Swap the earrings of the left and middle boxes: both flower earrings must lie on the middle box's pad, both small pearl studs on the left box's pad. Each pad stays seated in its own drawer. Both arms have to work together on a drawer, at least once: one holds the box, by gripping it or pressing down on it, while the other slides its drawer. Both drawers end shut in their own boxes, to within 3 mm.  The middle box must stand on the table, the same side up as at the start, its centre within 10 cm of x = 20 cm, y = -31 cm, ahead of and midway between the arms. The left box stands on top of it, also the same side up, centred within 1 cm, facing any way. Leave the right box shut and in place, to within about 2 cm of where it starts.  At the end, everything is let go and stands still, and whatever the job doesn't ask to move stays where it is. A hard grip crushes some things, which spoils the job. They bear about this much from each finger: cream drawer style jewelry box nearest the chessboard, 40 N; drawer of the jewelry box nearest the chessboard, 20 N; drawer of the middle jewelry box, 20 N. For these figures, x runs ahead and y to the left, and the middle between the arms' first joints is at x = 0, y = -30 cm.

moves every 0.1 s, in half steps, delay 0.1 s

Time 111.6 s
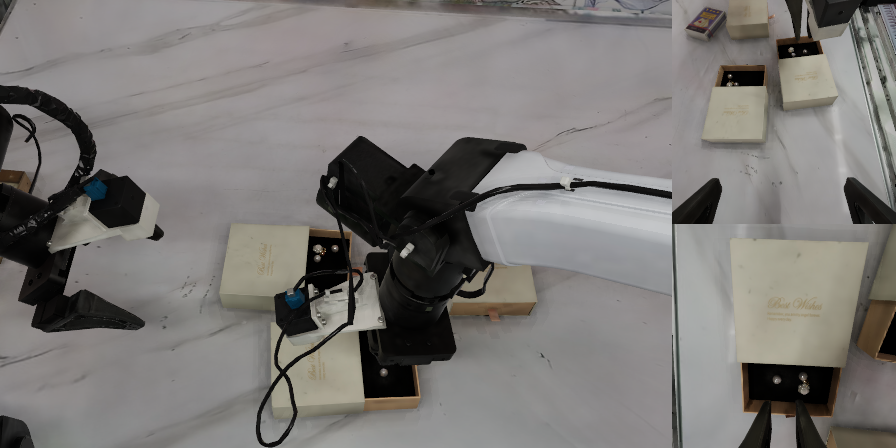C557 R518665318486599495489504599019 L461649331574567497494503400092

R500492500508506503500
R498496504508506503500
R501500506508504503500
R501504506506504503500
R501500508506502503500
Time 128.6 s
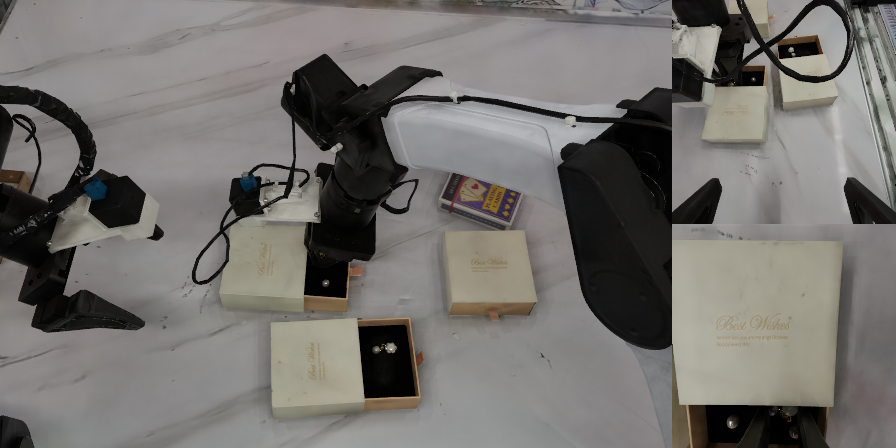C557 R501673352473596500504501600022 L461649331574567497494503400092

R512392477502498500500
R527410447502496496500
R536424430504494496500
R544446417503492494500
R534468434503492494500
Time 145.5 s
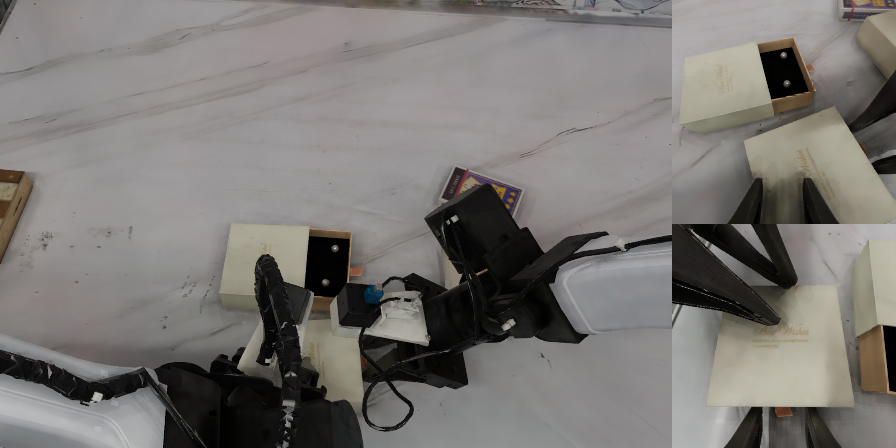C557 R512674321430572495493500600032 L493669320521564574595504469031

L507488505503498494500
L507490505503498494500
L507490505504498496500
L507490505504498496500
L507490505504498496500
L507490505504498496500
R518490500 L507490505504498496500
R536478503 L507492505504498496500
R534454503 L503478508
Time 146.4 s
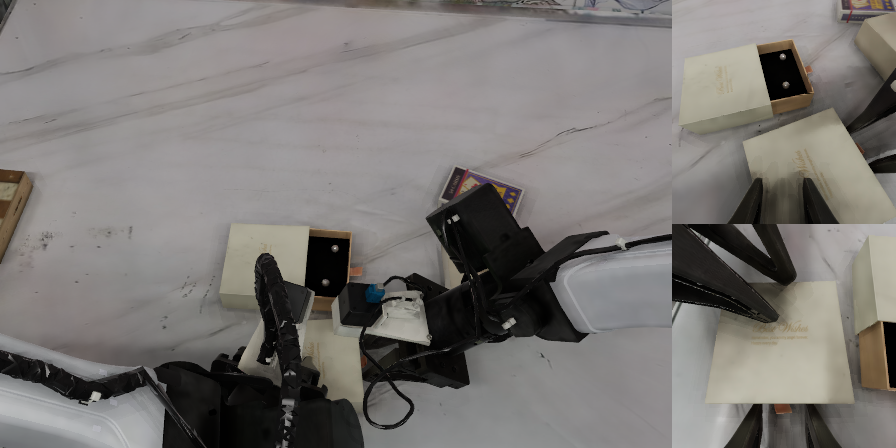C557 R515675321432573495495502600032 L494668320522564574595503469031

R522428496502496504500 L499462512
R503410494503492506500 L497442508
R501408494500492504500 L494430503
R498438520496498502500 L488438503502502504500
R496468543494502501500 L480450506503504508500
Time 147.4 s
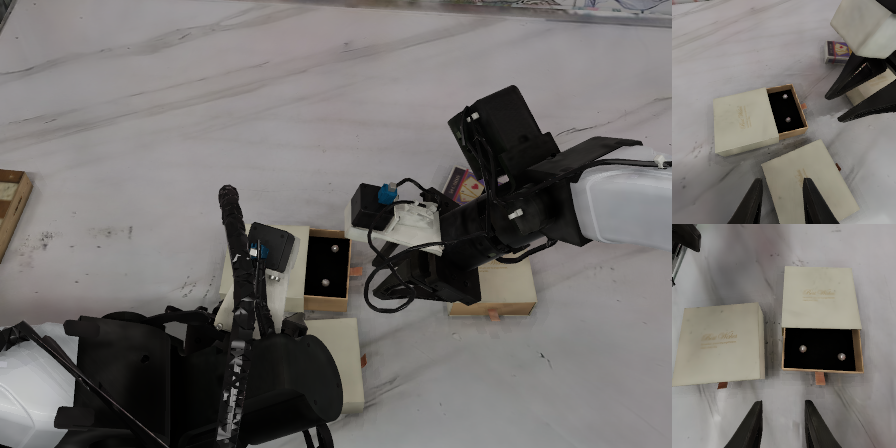C557 R515662341432573502503500600032 L491651324528560575594499465031

R485522556500504504500 L494518525502536504500
R487528531 L498518526502540500500
R489530515 L506512524504542498500
R490528505503498506500 L514508521504544496500
R492532503503498506500 L518506516504544496500
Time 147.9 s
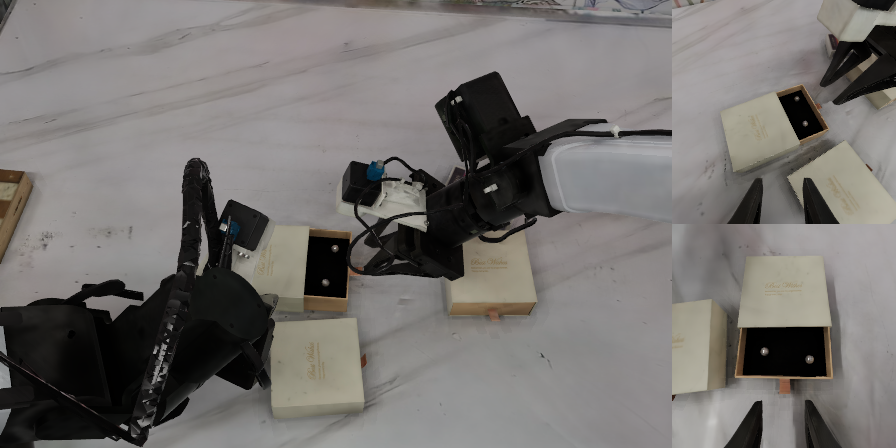C557 R514667348432573503505500600032 L486654331537561570588501452031

R496540496 L519504514503542494500
R497544492 L519504514503542494500
R499530492 L519502512505542493500
R497516492 L517502512505540491500
R497506492 L517500510505540491500
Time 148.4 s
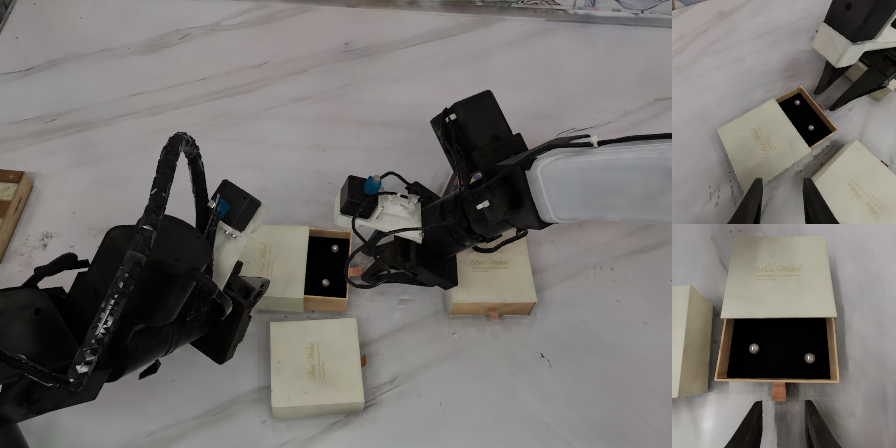C557 R514673349432573503505500600032 L484656336548562562579501439031

R497504492 L517500510505540491500
R499506490 L517502510507540491500
R499506488 L517504510507542491500
R499506488 L515502511507542491500
R501506488 L515500513507542489500
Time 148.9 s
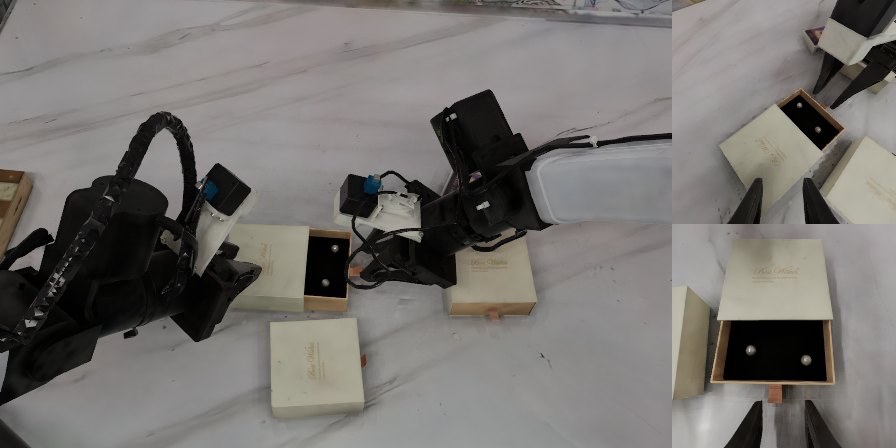C557 R513673349432573504505499600032 L482658341557561554569499428031

R501506488 L515496515509544489500
R499506488 L516490519511544487500
R499506488 L516480523513546487500
R499506488 L517474529517548484500
R499506488 L517480529517550484500
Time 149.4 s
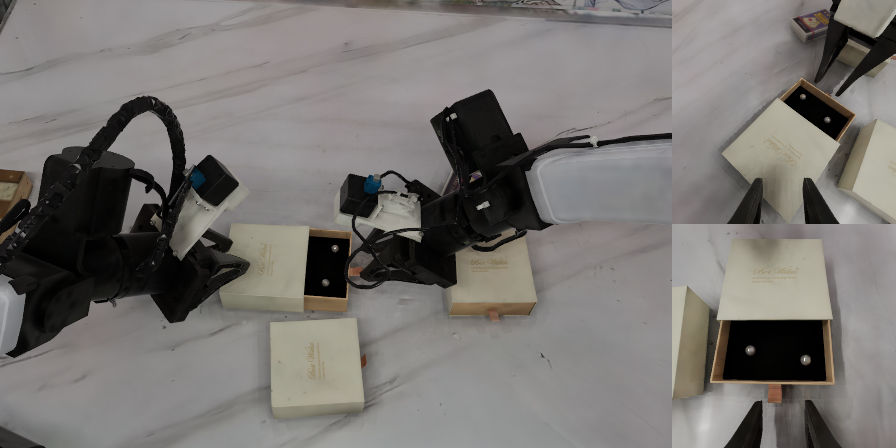C557 R513673349432573504505499600032 L479661347567561543556496417031

R499506488 L514492523515552485500
R499506488 L517504510513542487500
R499502490 L518512502513532489500
R497500494 L519516492511524489500
L516516495511516489500
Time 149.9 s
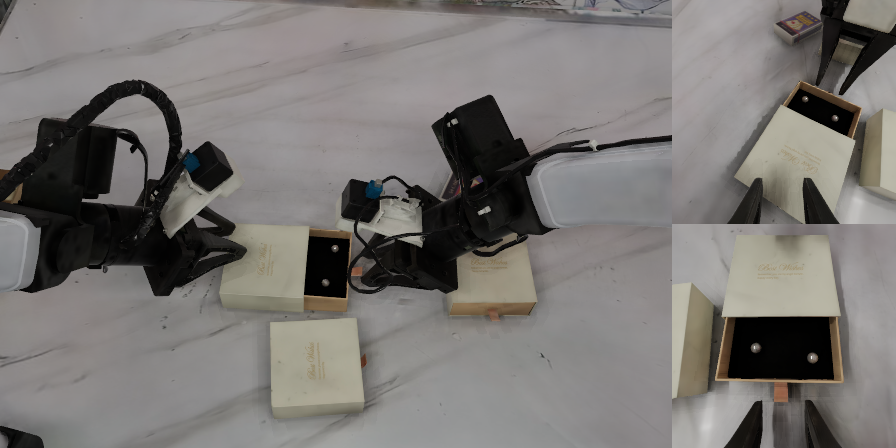C557 R513674348431572503505500600032 L479664351575558532541497409031

L512516495507512489500
L509512493505510491500
L509508493505508491500
L509510491505508491500
L509516489503508492500
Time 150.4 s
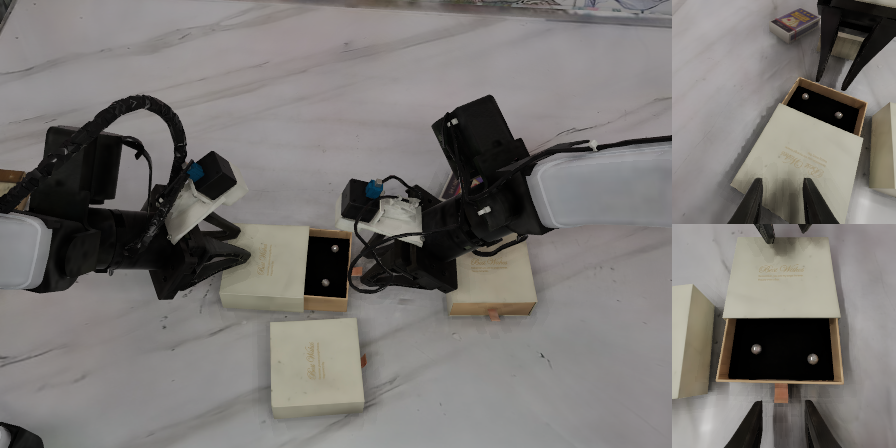C557 R513674348431572503504500600032 L479667351576557532539499408031

L509520489501508492500
L509514491503508492500
L509506491503508492500
L509502489503508492500
L507504487501506492500
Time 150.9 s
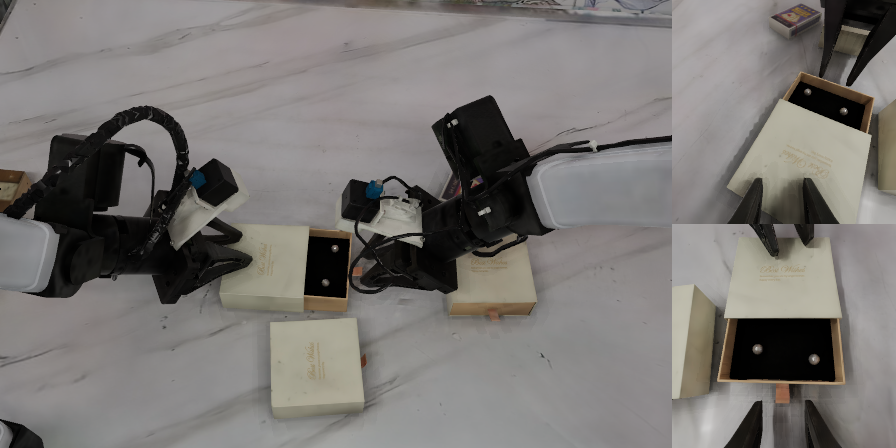C557 R513674348431572503504500600032 L480669352576556532539500408031

L507504485499506492500
L507504485499506492500
L507502485499506492500
L507504485499506492500
L507502485499506492500
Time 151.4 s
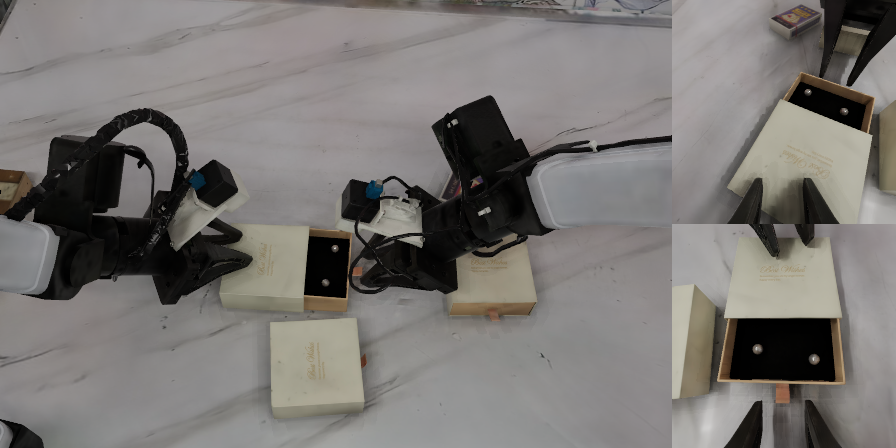C557 R513674348431572503504500600032 L480670352576556533539501408031

L507502485497506492500
L507502485497506492500
L507502485497506492500
L507502485497506492500
L507502485497506492500
R498502500 L507512485497506492500
R494502501 L507520489499506494500
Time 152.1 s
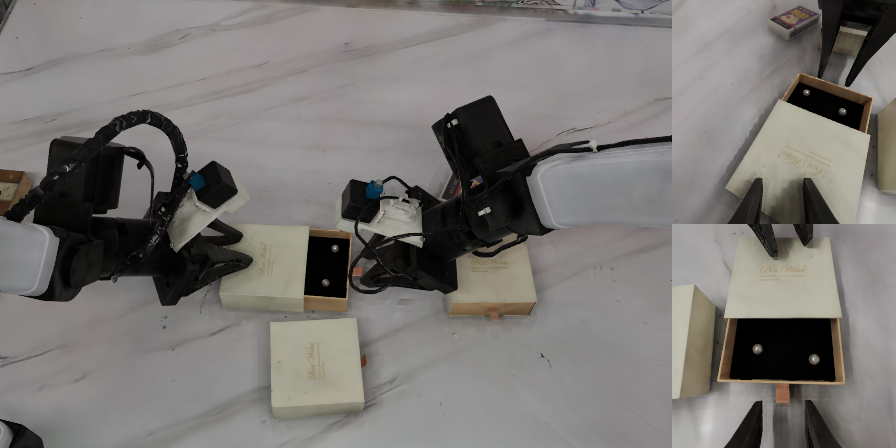C557 R513674348431572503504500600032 L480670351578555532538501407031

R478502502 L505518491498504496500
R464502503 L501518490
R452502505 L499520486494500503500
R447498511 L497520486494500503500
R446492519 L497518486494500503500
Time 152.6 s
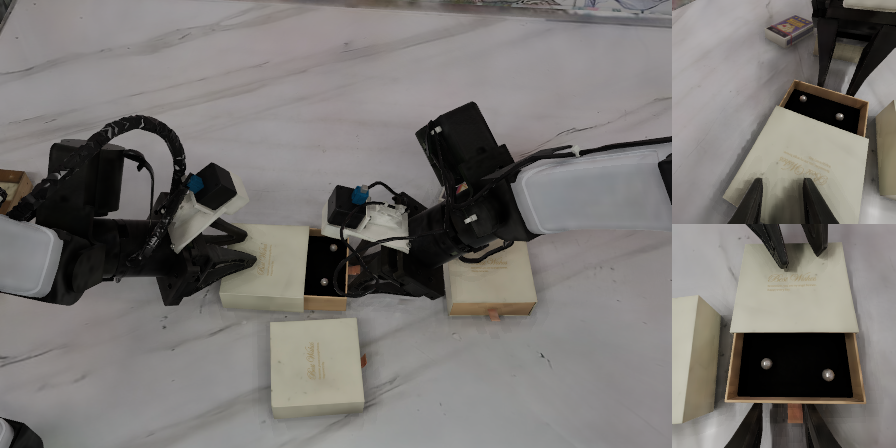C557 R508675346430572500503503600032 L481669352580551532536502407031

R448492525506504499500 L497520486492500503500
R454494522506504497500 L497520486492500503500
R460496522506506497500 L497520488492500503500
R464498522506506497500 L497520486492500503500
R466496521506504497500 L497518486492500503500
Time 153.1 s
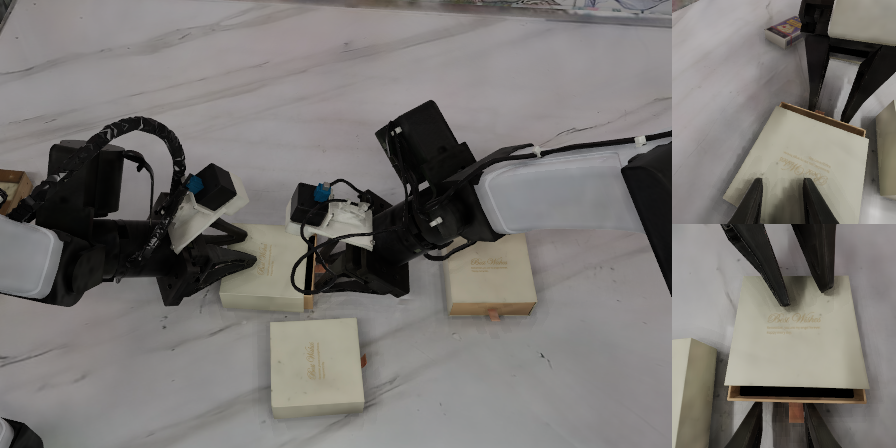C557 R500674346430571500503503600032 L481669352580551532536502407031

R474496521506504497500 L497520486492500503500
R484496520506504497500 L497520486492500503500
R498496516506504499500 L497520486492500505500
R505496516506502499500 L497520486492500505500
R505496514508502499500 L497518486492500505500
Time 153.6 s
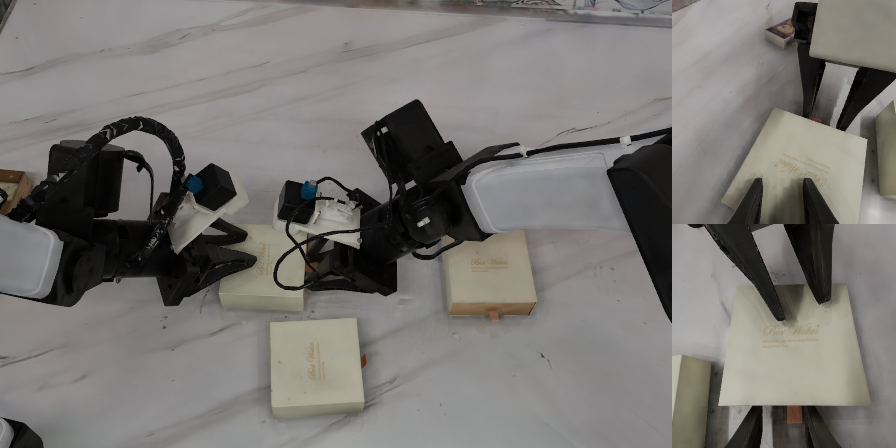C557 R498675347430572500504503600032 L481669352580551532536502407031

R503496512508502499500 L497512486492500505500
R501496510506500499500 L497506486492500505500
R501494510506500499500 L497502486492500505500
R501494510506500499500 L497496488492500505500
R501494510506500499500 L497490492494500503500
R501494510506500499500 L498488496
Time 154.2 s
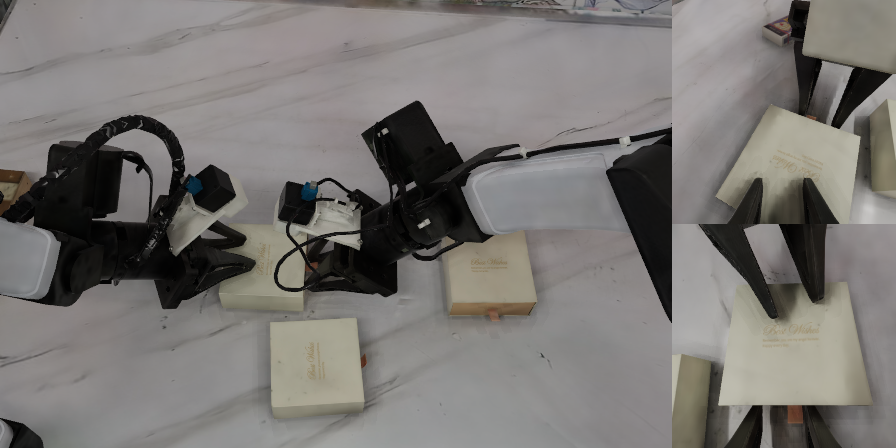C557 R498675347430572500504503600032 L481669350580553530536499407031

R501494510506500499500 L500488502
R501494510506500499500 L500490504
R501494510506500499500 L501490506
R501494510506500499500 L501490508
R501494510 L501488508
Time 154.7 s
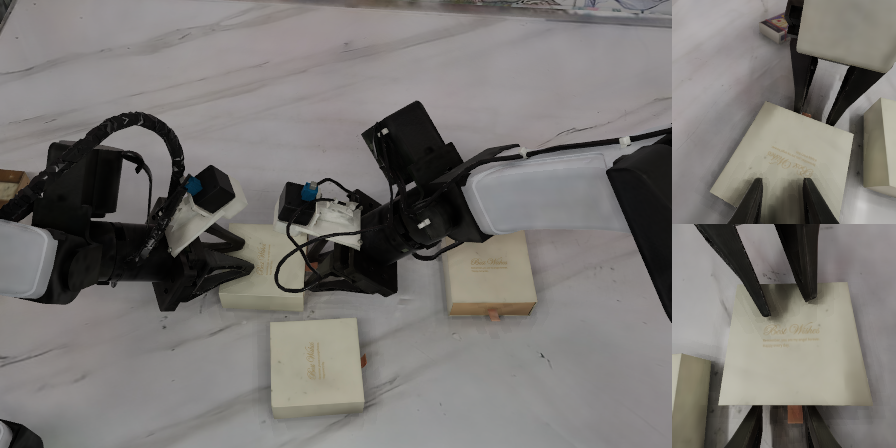C557 R498675347430572501503503600032 L480669349579554529536497407031

R501494510 L501490508
R499494510 L501490508
R499494510 L501488508
R499494508 L501490508
R499494508 L501490506
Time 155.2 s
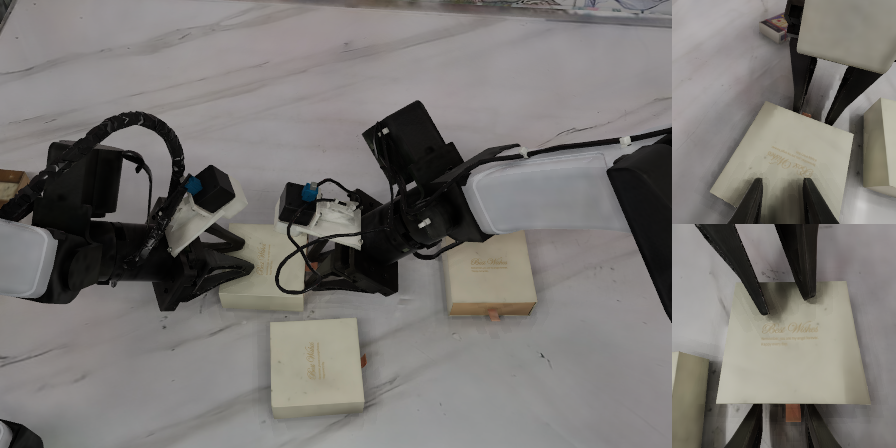C557 R498675347431572501503502600032 L480669349579554529536497407031

R499494506 L501490508
R499494506 L501490506
R499494506 L501490506
R499494506 L501490506
R518482504 L501490508
R538470500 L501490508
R536472497 L505474506
R525478488 L508460503
R508494481 L506440503
R506506477494496497500 L502432504
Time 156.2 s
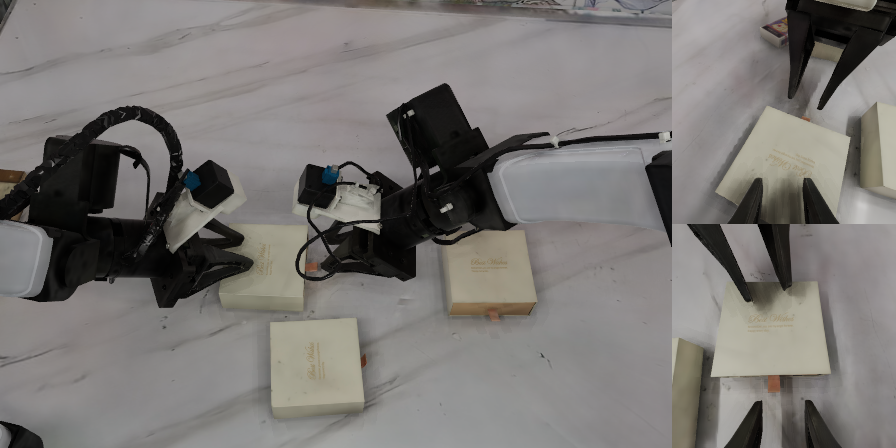C557 R503671351430571506506497600032 L480664350579553530536499407031

R504506476492498499500 L496434496
R504506478492498499500 L489438489
R502504478494498499500 L482458480493502507540
R502502480494498499500 L476472476491506509540
R502502480494498499500 L469488471491508511540
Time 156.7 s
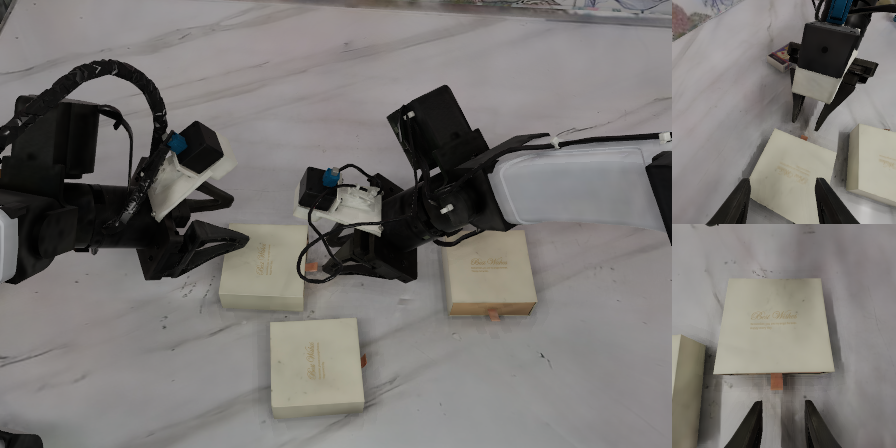C557 R503671350430572505505498600032 L479652350579553531536501407070

R502502482494498499500 L467494467491512511523
R504472482494498499500 L468496463493514509514
R504442482494498499500 L470492463497516506500
R502430484 L479492468498514504500
R479424490504498496540 L479488466498516504500
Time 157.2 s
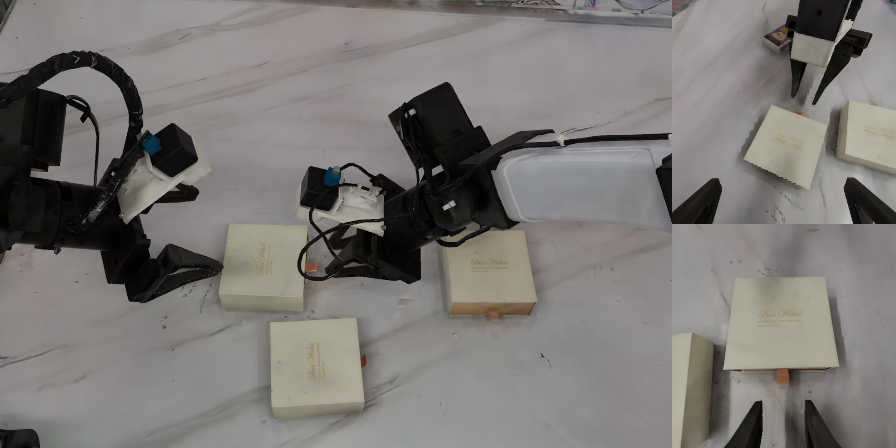C557 R504666349431572504505499600032 L471652346576560526533500406092

R459436488507498487540 L477486466498516504500
R441466488510500475540 L471484465499516506500
R428486483513502469522 L468486463497518506500
R433512488513506465514 L468488457497518506500
R447540495511510463500 L468488457497518506500
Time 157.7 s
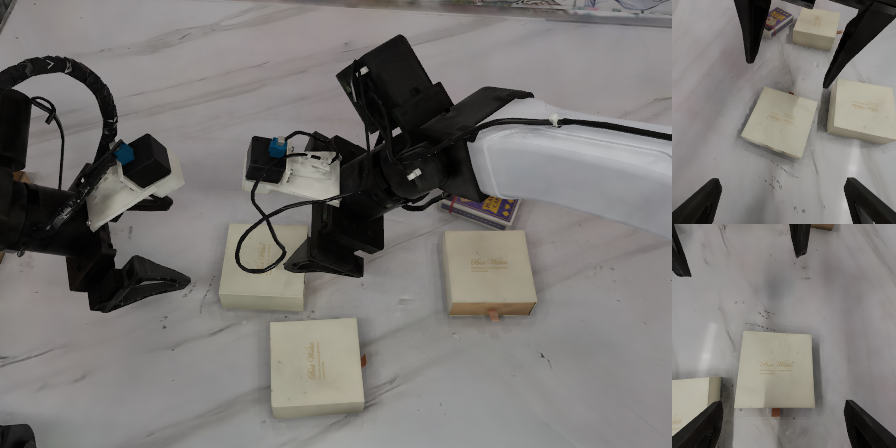C557 R490654349436576512501485599092 L464651342573565522528501404092

R476550498503512468500 L480494462494516503500
R496552498500512478500 L480494462494516503500
R506546499497510486500 L480494464492516503500
R504542500495508492500 L479494466492514503500
R502540498495506492500 L481494468494514505500
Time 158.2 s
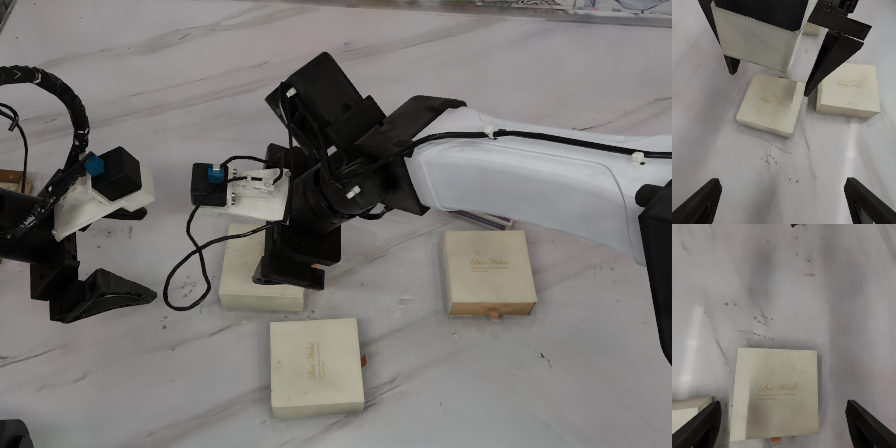C557 R486658349445582517501481598093 L459650338572567518522502402092

R502536496493504495500 L483496469494512505500
R501530494493504495500 L485498471492510505500
R501528494494504497500 L485498473492508505500
R501526492494502497500 L486498475492508503500
R501526492494502497500 L486498475492508503500
